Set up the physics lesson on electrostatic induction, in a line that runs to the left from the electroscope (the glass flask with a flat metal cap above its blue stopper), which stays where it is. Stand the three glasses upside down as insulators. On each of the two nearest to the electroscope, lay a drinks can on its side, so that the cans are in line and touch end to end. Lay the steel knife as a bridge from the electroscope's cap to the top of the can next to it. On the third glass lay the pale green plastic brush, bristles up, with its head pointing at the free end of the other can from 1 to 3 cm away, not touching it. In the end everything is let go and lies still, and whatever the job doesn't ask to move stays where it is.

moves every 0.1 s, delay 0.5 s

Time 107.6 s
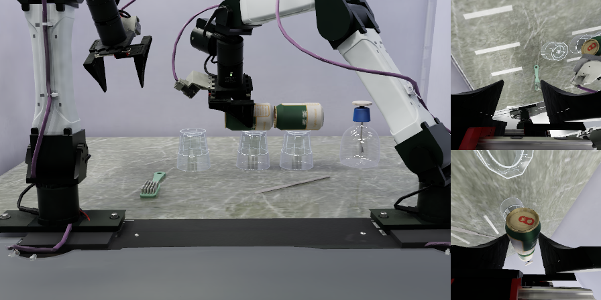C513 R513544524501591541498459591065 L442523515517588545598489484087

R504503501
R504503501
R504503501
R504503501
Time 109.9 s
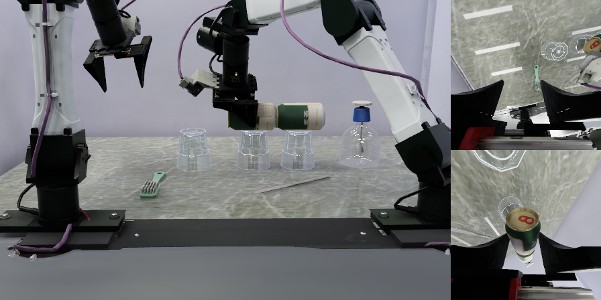C513 R516544525499591541501459591084 L442523515517588545598489484087

R495497500
R496497501
R496488500502499502500
R496479499503499503500
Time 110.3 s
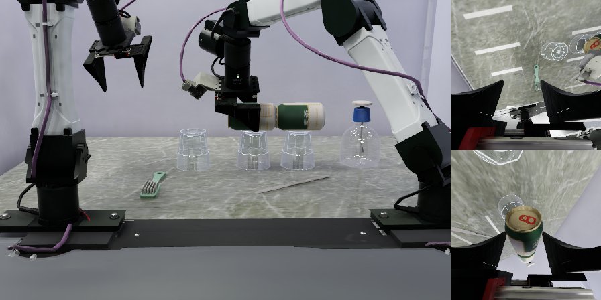C513 R517545525501592540500460592086 L442523515517588545598489484087

R497472496503499503500
R498466494502500503500
R500464491
R503466488
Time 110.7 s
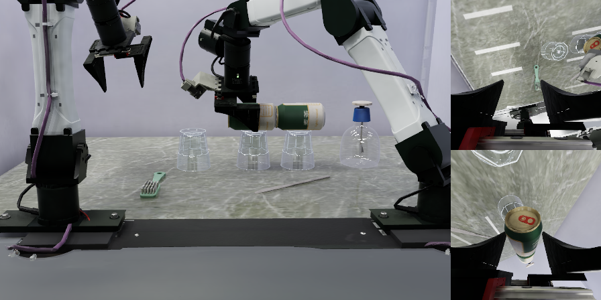C513 R516545525500591541501459591086 L442523515517588545598489484087

R506471485
R507473483498500498500
R511477479496496499500
R515481475495492500500
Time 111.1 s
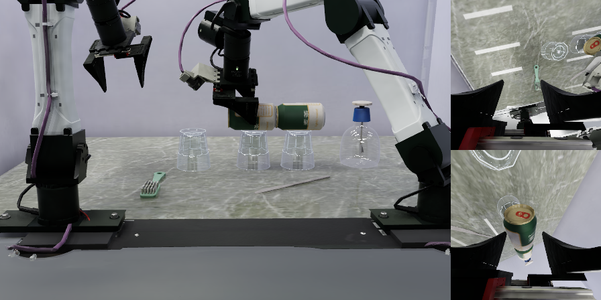C513 R514538525496590544501456590086 L442523515517588545598489484087

R522488468492487501460
R526497461489482502460
R524505460487479502460 L503499496501499500500
R522510464486478503486 L506499493
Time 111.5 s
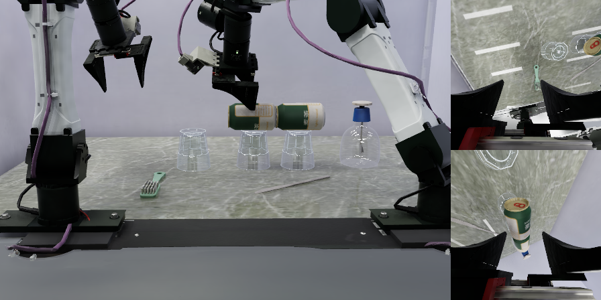C513 R514530522495590544500456590086 L442523515517588545598489484087

R519514472486480504490 L513510486500498502460
R518518475485481504500 L519520479498497502460
R513517481487484504500 L520520480498496503467
R513520483487485504500 L519522481497495503495
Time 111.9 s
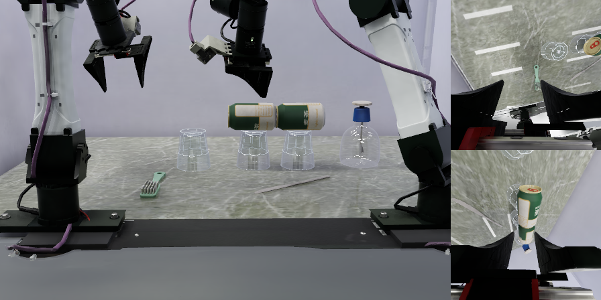C513 R522526511489593536488463592044 L442523515517588545598489484087

R515522483487485504500 L517523483498494503500
R518525483487486504500 L518526481497493503500
R521528483487485504500 L519528478497493503500
R521531484487485505500 L521527479498493503500
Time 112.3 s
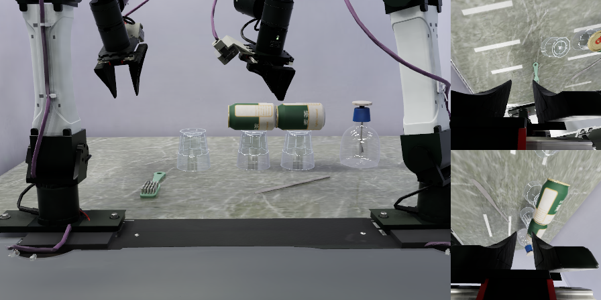C513 R529529503482596522475474593034 L446528509516590541598490484046

R521533484487485505500 L519527480498493503500
R518534487488486505500 L516525482498493504500
R513532489489487506500 L513522485498493503500
R509528490490489506500 L510520488499493503500
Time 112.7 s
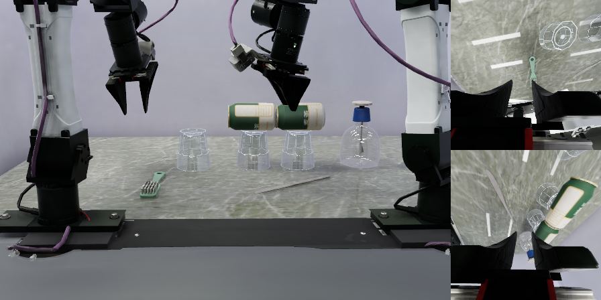C513 R535535499478597510465483592034 L452537502512593535599492487044

R506524491491491505500 L508518489499494503500
R504521491492492504500 L506516491499495503500
R502517492492494504500 L503511494500496502500
R502517492492495503500 L501510495499496502500
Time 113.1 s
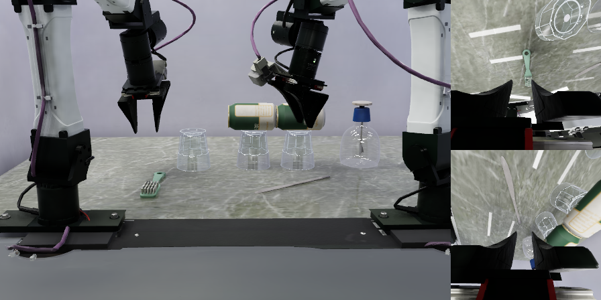C513 R543545495476597498456491589034 L458546496508595530599495490044

R502517492491497502500 L500511495498496503500
R502519491491497501500 L501511494498497503500
R503521490490498501500 L501513493497497503500
R504523489489498500500 L501515492497498503500
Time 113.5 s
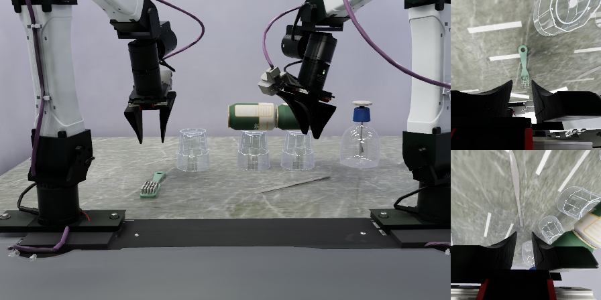C513 R545549494474596494450492586034 L461550493506596529600496492044

R504523489489498500500 L500515492497498504500
R503520490490498500500 L500513493497498503500
R502517490490499501500 L499510495498498503500
R502514490491499501500 L498508496498498503500
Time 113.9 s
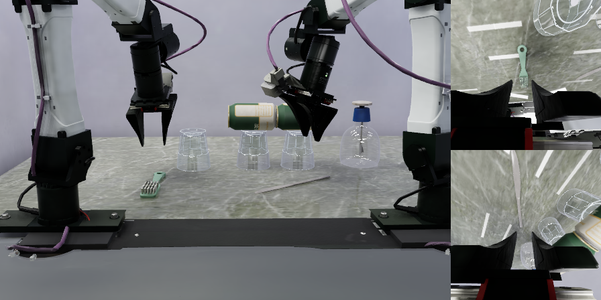C513 R545550495472596492448491585034 L462551492505596529600496494044

R501514490491500500500 L498507496499498503500
R501514490491500500500 L498507496498498503500
R501514489491500500500 L498507496498498503500
R501512490492500500500 L498506496
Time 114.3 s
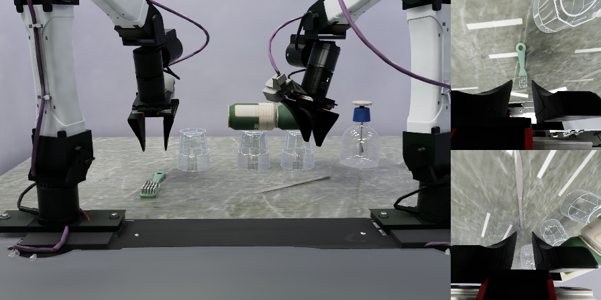C513 R546552494472596490446493584034 L462553491504596527600497495044

R502507493494500500500 L498504497
R501502496497500500500 L498501498
R501499497
R501499497
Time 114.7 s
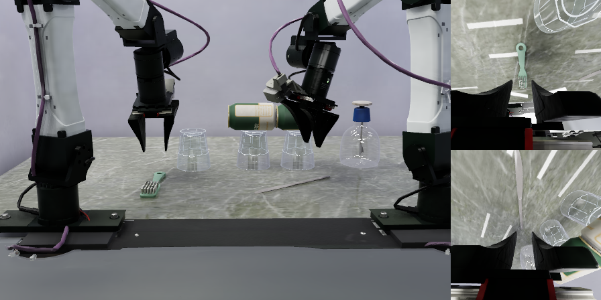C513 R546553494472595489446494584034 L462554491503596527600498496044

R501499498
hold
hold
hold
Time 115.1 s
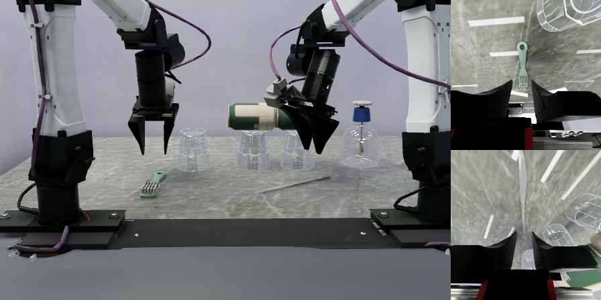C513 R546556493471594484446498584034 L462555490501597526600500497044

hold
hold
hold
hold
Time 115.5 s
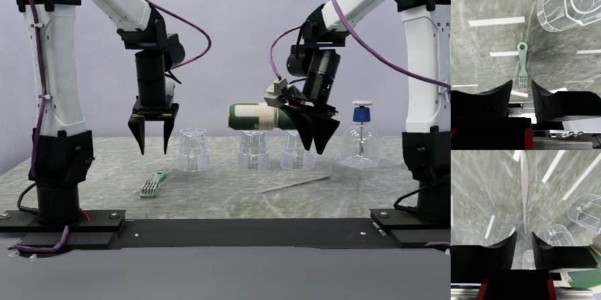C513 R546556492472594483446500584034 L462555490501597526600500497044

hold
hold
L502502504502501499500
L502505508503501498500
L502519512503501499500
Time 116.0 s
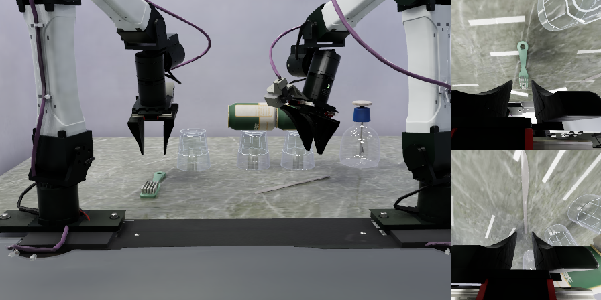C513 R546556492472594482446500584034 L462555490501597525600500497044

L502533516
L503530514
L502530513501502499500
L502526515503502498500
L502523514503501498500
L501521510502501498500
L502513509503501498500
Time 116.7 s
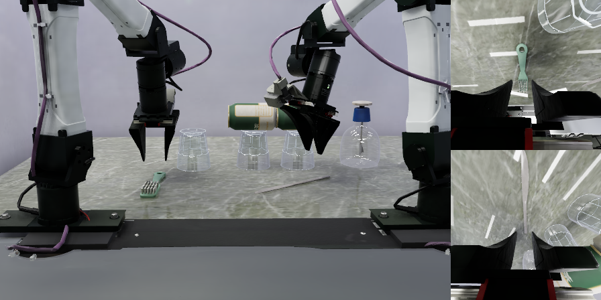C513 R546556492472594482446500584034 L462563491500597524600501497044

L502508509504501498500
L501506507503501498500
L501505506
L500504504
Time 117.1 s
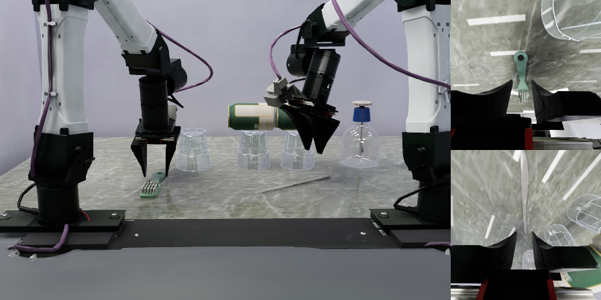C513 R546556492472594483446499584034 L462569492500597524600501497044

L500503504
R498502501501500501500 L500503504
R495505501502500501500 L500503504
R490519498 L500503503
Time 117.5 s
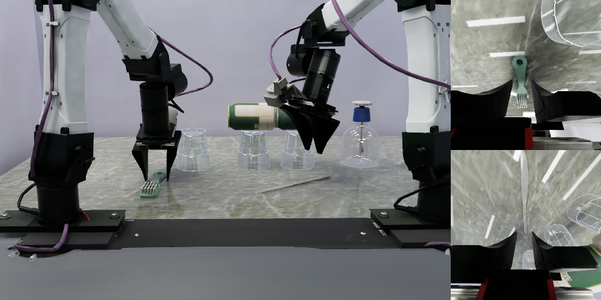C513 R546556492472594483446499584034 L462571494501597525600500497044

R487533494 L500503502
R490532492 L500502502
R492534493498502499500 L500502502501500500463
R493533496499503499500 L500502502501500500463
R494531496 L500502501500500500473
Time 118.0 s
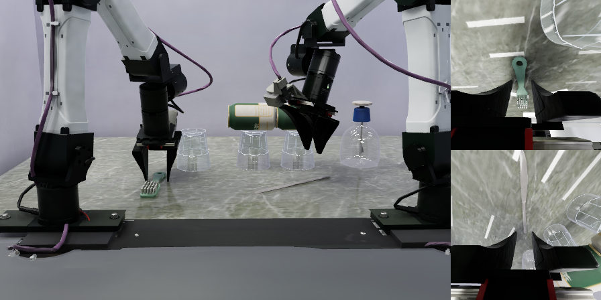C513 R545556493471594484446497584034 L463571494502597526600500496044

R496528494 L498503498499500501490
R498519498 L500491502501500500490
R499514499 L501480506504500499490
R501512498 L501470506504498499490
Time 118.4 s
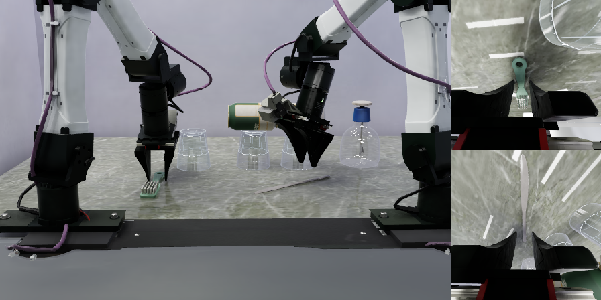C513 R542565491471594484445498584034 L463571495503596527600499495018

R502512496 L501460506504496499490
R502511495 L501454509504488499490
R502510495 L501452512504482498490
R503509494 L499457512502474498490
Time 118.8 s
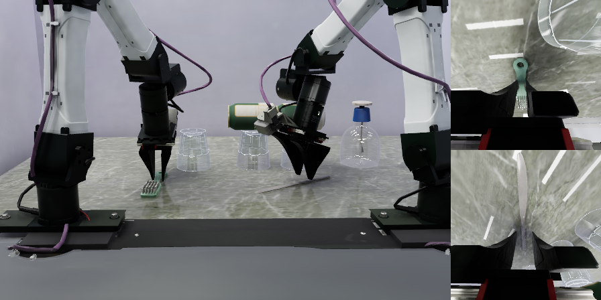C513 R541570490471594484446498584034 L463571495503596527600499495018

R503508494 L497462510500470499490
R503508494 L496464510500467499490
R502507495 L496467510499467500490
R501504497499500499466 L494471509498466500490
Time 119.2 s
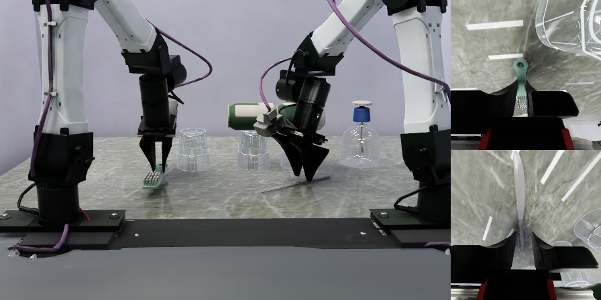C513 R541571491471594484446497584034 L464564498502595530600498500018

R500502499499500500466 L493472508497466500490
R501502498499500500477 L492472508498465500490
R500502499499499500491 L492471507498465500490
R498491503502499502491 L492472507499465501490
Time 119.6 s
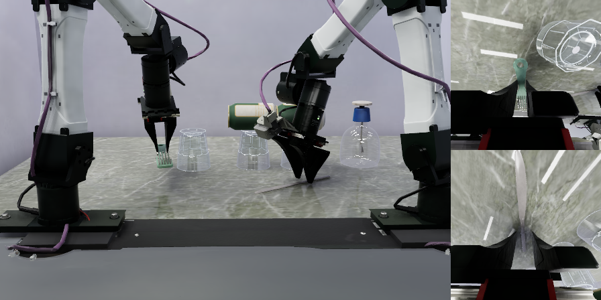C513 R541572490472594484447499585034 L464556502498595531598495522018

R496480506504499503491 L492473506498465501490
R498465507504501503491 L492474506498466501490
R500451509504503503491 L491475506498466501490
R505439513506506503491 L491478504499469501490
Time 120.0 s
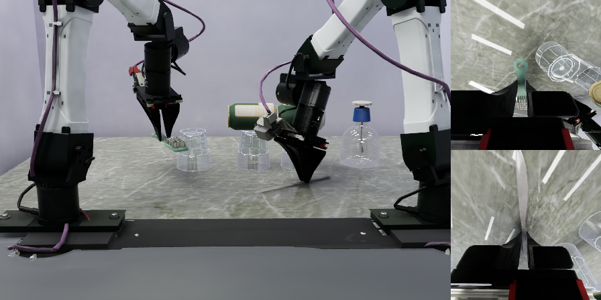C513 R542572489472594483447499585009 L464549507490595528585494552018

R509434515506509503491 L492480502499472501490
R517438513505511501491 L492482500499475501490
R522442513504513500491 L494483501499478501490
R524444512504513500491 L494484502500479501490
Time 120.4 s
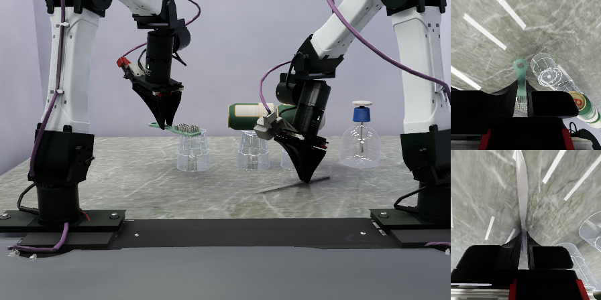C513 R542571489472594483447500585009 L464544511485596524570493571018

R524443512504514500491 L495485502500480501490
R520451510504511501491 L494486500500483502490
R520452511504511501491 L495486500500483502490
R522452512504511501491 L495486500500483502490
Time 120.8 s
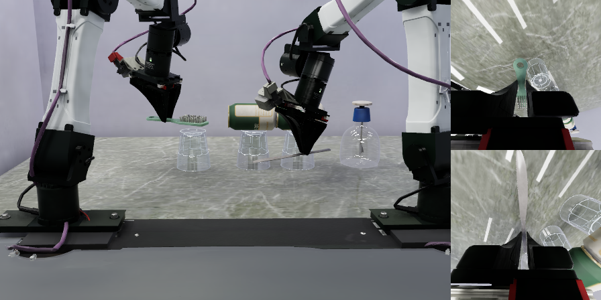C513 R543555495469594491454493588009 L464541515481596520549492587018

R524447516505513501491 L496486501500482501490
R521454514505511501491 L496487500500485502490
R521460515504511501491 L497488499499485502490
R523465517503511500491 L497488499499485501490
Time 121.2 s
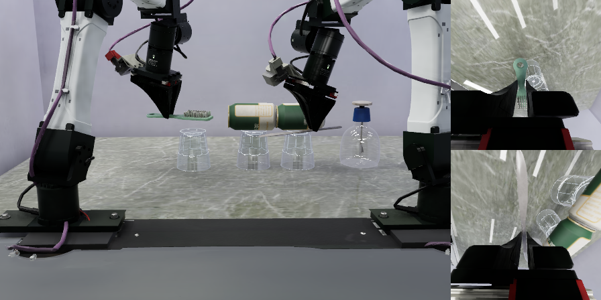C513 R548544500468595497463491593009 L465540517480596517536491593018

R526463525503512501491 L499488499500484501490
R521471521503510501491 L498488496499487501490
R520479521501509501491 L499491495498487502490
R519486518499508501491 L500494494498489502490
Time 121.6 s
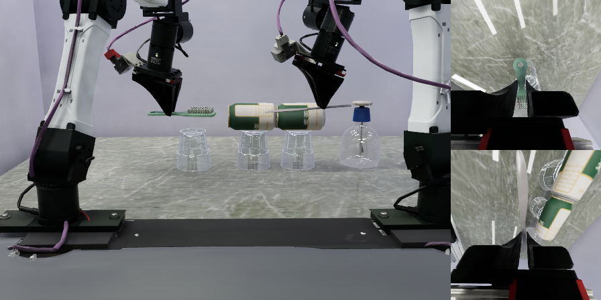C513 R552533506467594504472486595009 L466539519479596516525490596018

R519487521500508501491 L500497494497489502490
R518487521501508502491 L500497492497491502490
R514487515501506502491 L500495492497492502490
R509486508501504502491 L501492492498494502490
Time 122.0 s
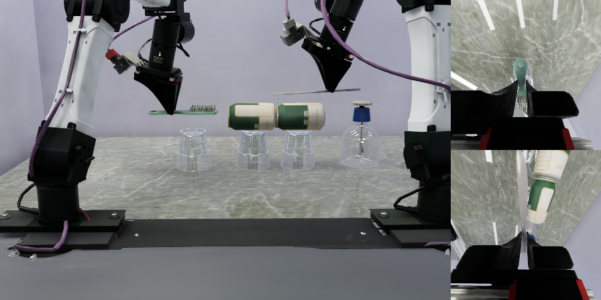C513 R559525514467594511482483597009 L466538521478597513513489599018

R507490506501504502491 L501491492498495502490
R507492504500504502491 L501491492498495502490
R507494506500504503491 L500492492498496502490
R507494508500504503491 L500493491498496502490
